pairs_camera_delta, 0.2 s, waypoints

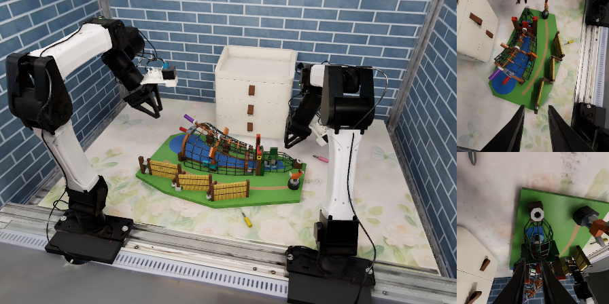R 191 -31 1014, -33 74 58, -13 57 -81, 23. L -202 -118 889, 49 70 51, -4 61 -79, 36. Camera 704, 0 -79 -62

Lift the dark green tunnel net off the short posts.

R: position x=-19 y=-16 z=-17 rotation rx=+2.7 ry=+0.5 rz=-4.3 grip=-1 | L: position x=+0 y=-1 z=+0 rotation rx=+0.2 ry=+0.0 rz=-0.1 grip=+1
